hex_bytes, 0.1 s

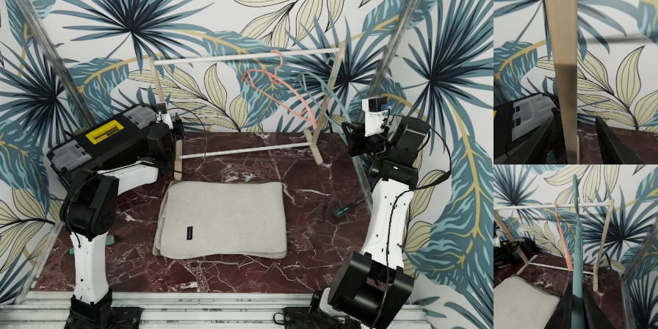R 284 502 551, -37 20 91, 93 4 37, 10. L -273 647 746, -16 1 99, 99 1 16, 56. Camera 884, 1 77 63, 100 -1 0

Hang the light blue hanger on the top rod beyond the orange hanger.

8088057FB80280D803FFF8028058028008008005E3
